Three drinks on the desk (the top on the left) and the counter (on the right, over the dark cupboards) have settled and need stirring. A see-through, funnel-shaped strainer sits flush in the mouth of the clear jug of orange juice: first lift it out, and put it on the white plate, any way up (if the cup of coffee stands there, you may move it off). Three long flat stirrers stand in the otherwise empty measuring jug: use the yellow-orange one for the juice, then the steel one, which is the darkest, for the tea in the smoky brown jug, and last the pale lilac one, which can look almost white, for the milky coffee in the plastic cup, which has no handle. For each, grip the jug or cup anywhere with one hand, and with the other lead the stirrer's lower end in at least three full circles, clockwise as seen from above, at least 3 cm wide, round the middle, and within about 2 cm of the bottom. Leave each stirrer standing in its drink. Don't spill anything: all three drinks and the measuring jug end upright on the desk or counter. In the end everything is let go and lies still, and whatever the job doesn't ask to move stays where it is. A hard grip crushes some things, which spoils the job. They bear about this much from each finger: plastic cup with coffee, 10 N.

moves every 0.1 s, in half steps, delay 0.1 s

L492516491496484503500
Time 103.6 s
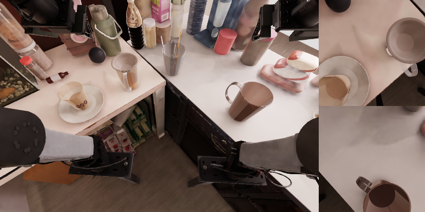C559 R573562338505588548600498495092 L442562344503589546600500494092

L485532485495468505500
L473554477496442513500
L464560471502422518500
L455570466511404524500
L447578468520392531500
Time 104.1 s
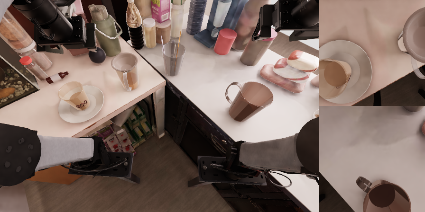C559 R573562338505588548600498495092 L440575341487591539598506517092

L449578467533392534500
L447572472544394538500
L450568475552404545500
L451566479557412550500
L455562480564424553500
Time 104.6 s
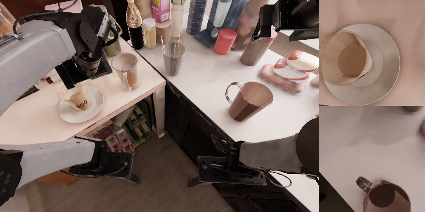C559 R573562338505588548600498495092 L435597336447579532571520568092

L459560480568436556500
L465548480570452553500
L471540485569464549500
L478528492561478539500
L485522499553488530500
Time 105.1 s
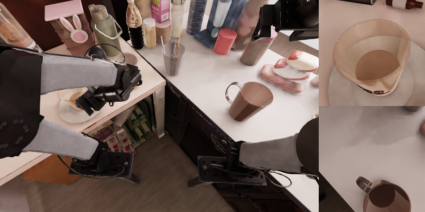C559 R573562338505588548600498495092 L429614330416547527538517591092

L495506507540494518500
L502496510527498511500
L505490513520500506500
L502490512513502504500
L502488510509502504500
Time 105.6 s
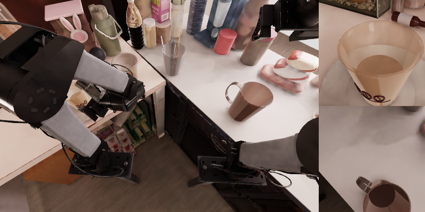C559 R573562338505588548600498495092 L427618329411534529533504594092

L502488510507504505500
L502488510505504505500
L502488508505502505500
L504492507
L503494505
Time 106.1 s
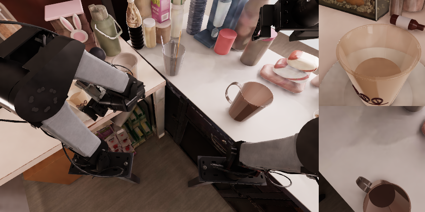C559 R573562338505588548600498495092 L427617330410532531533502594092

L503496505
L501496504
L503498504
L503500504
hold
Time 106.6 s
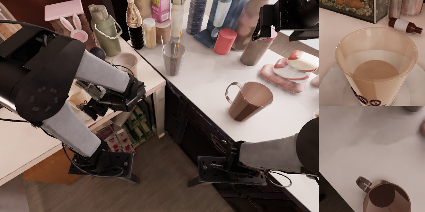C559 R573562338505588548600498495092 L428616330410531531534502594092

hold
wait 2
L489500498492504500500
L477500496482508504500
L468510492474514503500
L460520482462518505500
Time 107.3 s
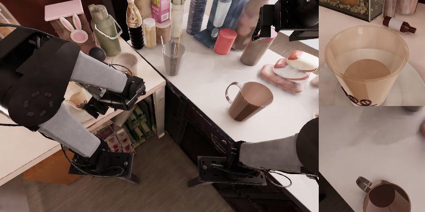C559 R573562338505588548600498495092 L427617333412533534535497593092

L460528483458522506500
L463534487456526505500
L464536493460524504500
L467536496464524501500
L467540498469520500500
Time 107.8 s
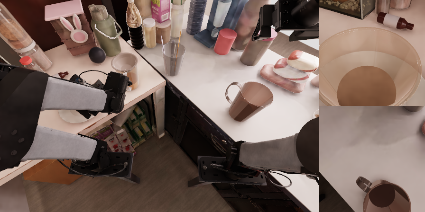C559 R573562338505588548600498495092 L421620335417536541544498590092

L470540502473516499500
L472538502478510500500
L472536502482508502500
L475528499486506501500
L479524496487504498500
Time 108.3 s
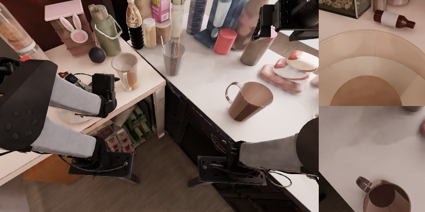C559 R573562338505588548600498495092 L414624338418538543547500588092

L484516493494502499500
L488508492500500500500
L492508489
L495512487
L495512487494502499500
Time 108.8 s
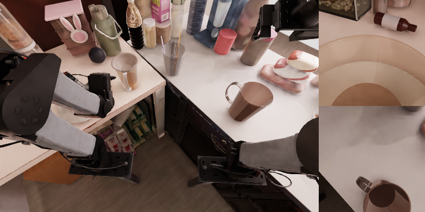C559 R573562338505588548600498495092 L412624340418537543546499589092

L495512487494502499500
L495512487494502499500
L498508490
L499506496
L500502498
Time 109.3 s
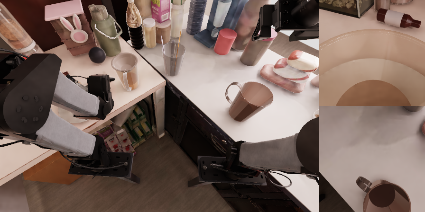C559 R573562338505588548600498495092 L412626338418539542547501588092

hold
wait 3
L498498502
L497498505
L495498505
L495500503
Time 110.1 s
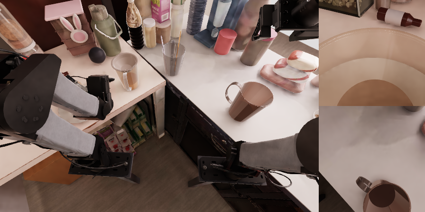C559 R573562338505588548600498495092 L411626338418539543547501588092

L496500503
hold
hold
hold
hold
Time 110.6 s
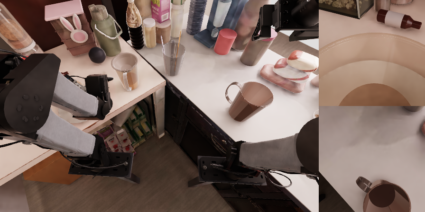C559 R573562338505588548600498495092 L411625338418539543547501588092

L500502500500500500484
L500502500500500500483
L500502500498500500492
hold
hold
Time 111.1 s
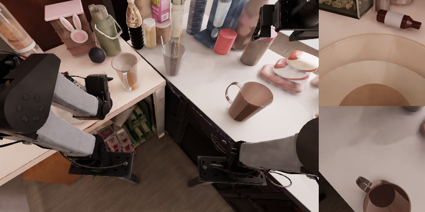C559 R573562338505588548600498495092 L411625338418539543547501588079

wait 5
L500482508504500501500
L499462516510500500500
L500438520515502501500
L501416524520504500500
L508386531525508501500
L517368535527512501500
L533358534527518501500
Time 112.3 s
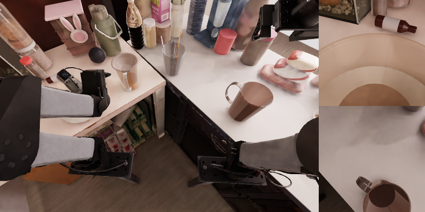C559 R573562338505588548600498495092 L411618338420540544550503587079

L546354536525524501500
L563358538522530500500
L573364537520534500500
L583376537520536498500
L588382533518538496500
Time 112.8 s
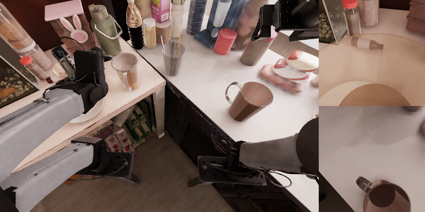C559 R573562338505588548600498495092 L422598343430539559565502576079

L596392532516540497500
L602398531515540495500
L610418531513542495500
L616434532509542496500
L622450529507542496500
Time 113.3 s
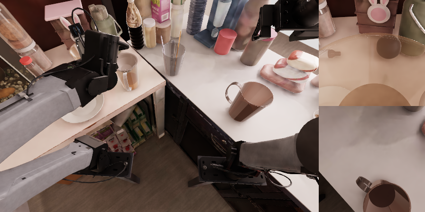C559 R573562338505588548600498495092 L443586349450540577585502553079

L624454526507542496500
L625456524511542494500
L627456524511540492500
L629464521511540492500
L631470521511540492500
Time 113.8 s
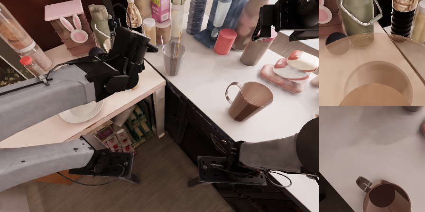C559 R573562338505588548600498495092 L472586354477542588597505523079

L630476519511538492500
L630480517509538492500
L631484515509536492500
L633486512508536490500
L633490512508536490500
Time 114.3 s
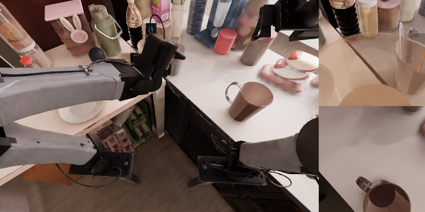C559 R573562338505588548600498495092 L494592356498543590600506500079

L633494512508536490500
L633498512508536490500
L633502510506538491500
L631506511506538489500
L630510509506538489500
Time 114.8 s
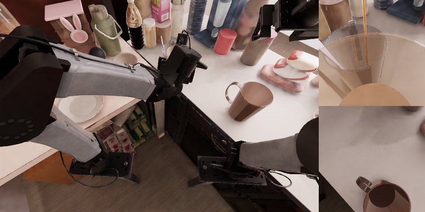C559 R573562338505588548600498495092 L518601359518543588597506477079

L626520508506538489500
L622530506506538489500
L604536508506534491500
L587536507506530491500
L562532506506524491500
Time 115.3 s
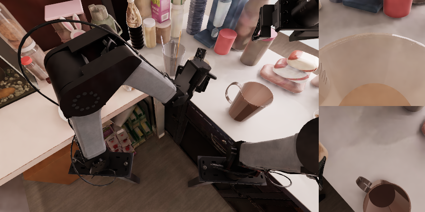C559 R573562338505588548600498495092 L537617361536544582590504457079

L544528507506518489500
L529520504504512489500
L517520503502508491500
L509502504504504489500
L505500505504502491500
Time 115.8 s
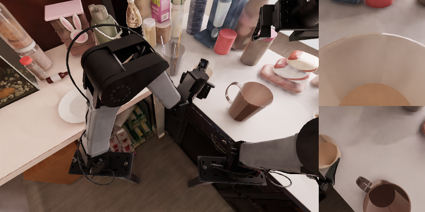C559 R573562338505588548600498495092 L543627361545541579587502450079

L502500502503502495500
hold
hold
hold
R498500502500500500460 L499496496500502498513
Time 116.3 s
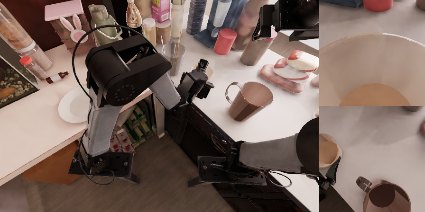C559 R573562338505588548600498495092 L543627362546539580586501450079

R499502504498500500460 L499490494499502496513
R493504518496502501460 L490478480499498494508
R488506531495504503475 L481464465500496492500
R468514555491506506487 L460442441498494492500
R453516573489506506500 L448414425496494493500
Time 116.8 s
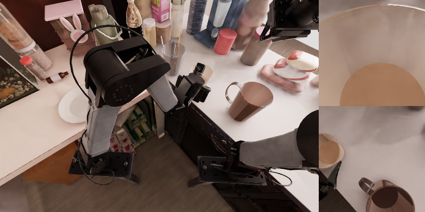C559 R571565342503589545600499496029 L539630358544543579586503450091

R432524591489506506500 L431390440493492495500
R424530599487508507500 L420378467491488498500
R418530598491508506500 L416366496492486500500
R419528596493508505500 L413362515492486502500
R420526591497508505500 L409370524489484504500
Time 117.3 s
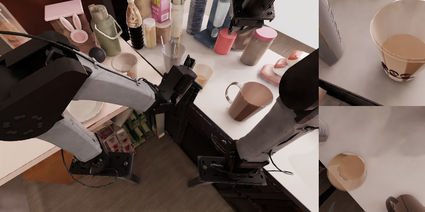C559 R555572361498594535600503498028 L520616347534558574588510453091

R421526593499508504500 L410366528489486504500
R418530592503508504500 L401370526487484507500
R416532592503508505500 L394376523485484509500
R418532590507510505500 L392382520486482511500
R420530589511510506500 L389388516488482511500
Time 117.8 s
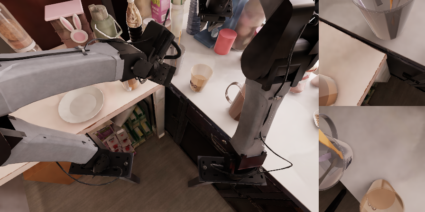C559 R536581382495594533600506497028 L491599351507578562592519465091

R431526573511508504500 L403410513487482509500
R442520565511506504500 L416432511487484509500
R461508540509504502500 L439462502489488506500
R476504521506502501500 L455490497489490506500
R487498509 L477494496495494503500
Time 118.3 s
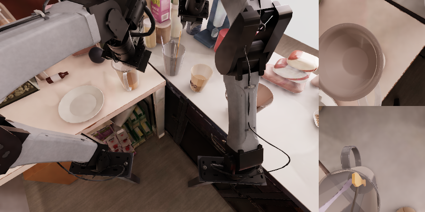C559 R525587392494593537600509496028 L472592351492586550594523474091

R493496505 L492482502
R495496505 L501476504505500497500
R495498503 L501476504505498497500
R496496501 L501476504505498497500
R496496501 L501476504505498497500
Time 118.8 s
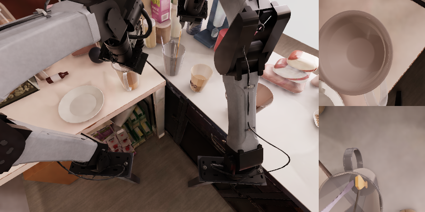C559 R524587393493592538600509496028 L470594350490588547593525474091

R496496501 L503478505507498496500
R498496500 L501484504505498497500
L500488500
L500488500
L500492500
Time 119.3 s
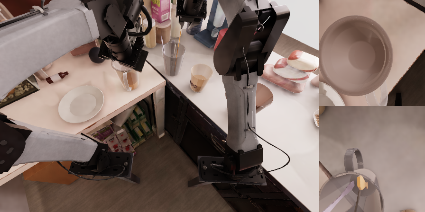C559 R524587393494592539600508495028 L471592351491587548594524474091

L500494498
L500494498
L498496498
hold
hold
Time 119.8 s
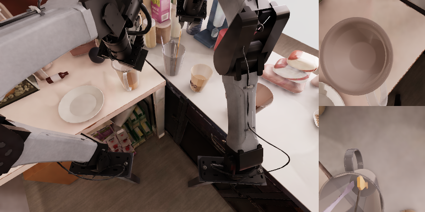C559 R524587393494592539600508495028 L470591351491587549594524475091

hold
hold
L501526506496500501460
L504550511493500504460
L513568522493500504462
L519586525487498507480
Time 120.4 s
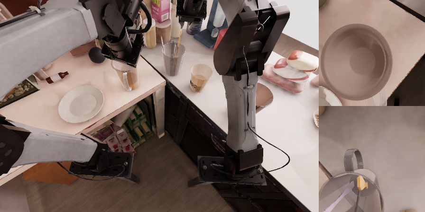C559 R524587393494592539600508495028 L471591353492585551594523476047

L517590525485500507491
L511586524487500507500
L504580518489502506500
L496576513491504506500
L496554511493504504500
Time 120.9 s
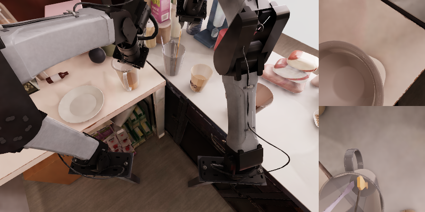C559 R524587393494592539600508495028 L475601360491586550594523477033

L496534513495502503500
L499528506495504503500
L501526504495504503500
L502526502495504503500
L502526502493504504500
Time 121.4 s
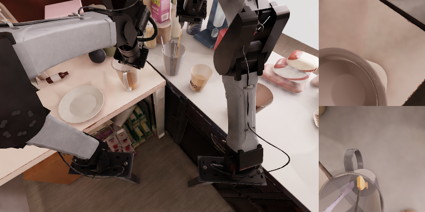C559 R524587393494592539600508495028 L474603362491586551595523478033

L502526500493504504500
L500526500493504504500
L500520500495504503500
L500514498
L502510498
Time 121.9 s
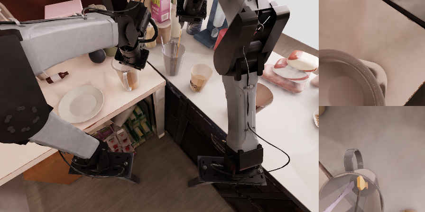C559 R524587393494592539600508495028 L474605362491586549594524476033

L499508496
L499508496
L499506496
L500504498
hold
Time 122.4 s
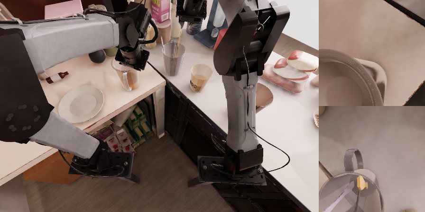C559 R524587393494592539600508495028 L474606362491587549594524476033

hold
L500502498500500500476
L500502498500500500476
L500500498500500500488
L499502496500500498494
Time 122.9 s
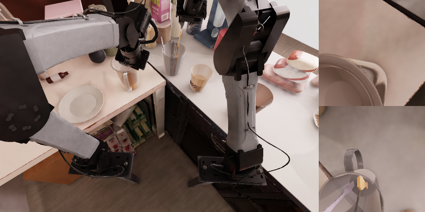C559 R524587393494592539600508495028 L474606362491587549594524476014

L500502498500500498495
L499502496500500500495
L501464506504498499504
L505428515509496496500
L494380520514488497500
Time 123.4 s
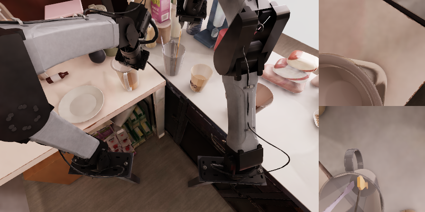C559 R524586393494592539600508495028 L474606362490587548594524475014

L484342524520482498500
L451356508522468500500
L418386488521458504500
L380464459511442506500
L358514445509432506500
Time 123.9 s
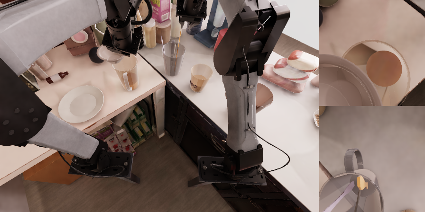C559 R524586393494592539600508495028 L463589358479587545596527491014

L353564436507426503500
L361588438504424499500
L373590448507426496500
L380590452509428496500
L398588459508438498500
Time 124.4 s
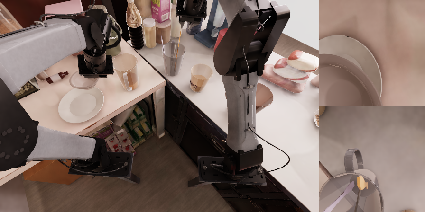C559 R524586393494592539600508495028 L437608346463588529591527532014

L413588464504446501500
L439578482505462503500
L457570490503472505500
L476540505507486505500
L487518517509494504500
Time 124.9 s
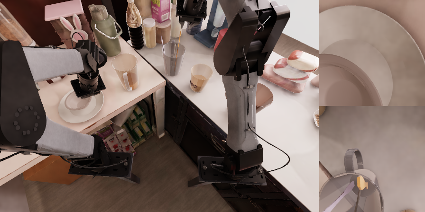C559 R524586393494592539600508495028 L424627341458589520579525556014

L491500516507496505500
L492496510503496505500
L491494508503496504500
L493494507503496504500
L493494507
L493494507503496504500
L493494507
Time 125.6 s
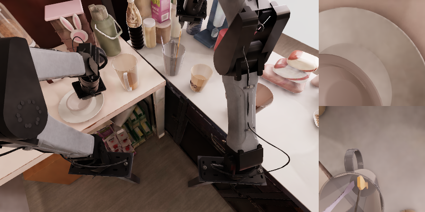C559 R524586393494592539600508495028 L423629342457588521578524558014

L495494507
L497494507
L497494507
L497494507
L499494506
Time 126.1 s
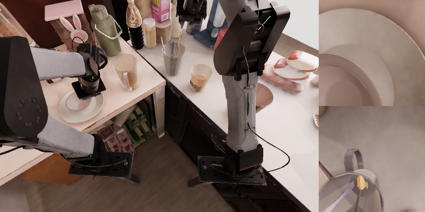C559 R524586393494592539600508495028 L422629342456587521577525559014

L499494506
L499494506
L499494506
L501496504
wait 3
L501492504502502502523
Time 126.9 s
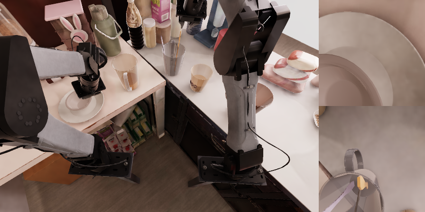C559 R524586393494592539600508495028 L422629343456587522577524559014

L503488504504500501523
L510458510510502500513
L519430515516502501500
L547412491522516500500
L575412465524530499500
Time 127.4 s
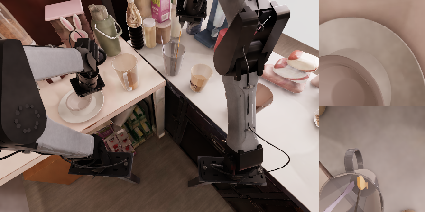C559 R524586393494592539600508495028 L424623343456586525577522559036

L608434450533558500500
L631466443535578499500
L637486448538586498500
L633484461542586498500
L612488468538570498500
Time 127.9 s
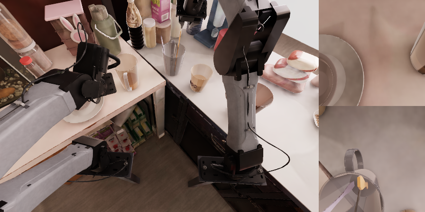C559 R524586393494592539600508495028 L448606337478571566596505527036

L596494471533558500500
L566508481519540502500
L542520487509524504500
L520526490499514506500
L508526490497508507500
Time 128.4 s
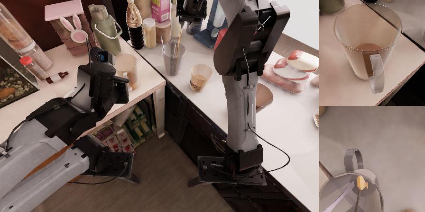C559 R524586393494592539600508495028 L465600335506554584600497496036

L500524492497506507500
L500526492497506507500
L500526492495506507500
L502526491495504507500
L503520493497504505500
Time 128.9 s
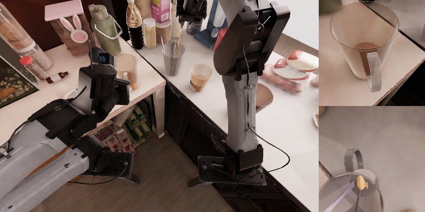C559 R524586393494592539600508495028 L465601334506554584600497495036

L501514496
L500506498
hold
hold
hold
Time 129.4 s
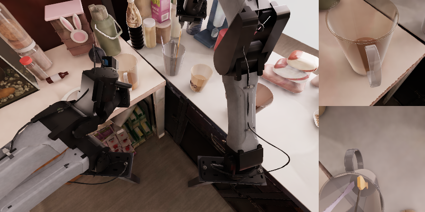C559 R524586393494592539600508495028 L465604333506555583600499493036

R495516497498496500500 L504530507493502504500
R489532494496492501500 L505560515487504507500
R481548496496488501500 L507582523483504507500
R472558502498486502500 L505586525483504507500
R473568509496488501500 L506564531490504502500
R480576510492490500500 L505548536492504502500
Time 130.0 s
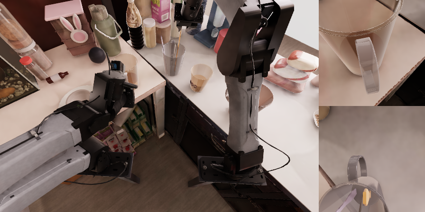C559 R521592396492590542600510499028 L467614339505558581600502493036

R489550516496496499500 L502516532502502498500
R494538520498500498500 L501494526507500496500
R494538513 L499488516507500495500
R496538511 L497498507
R498538509493500497500 L498506502
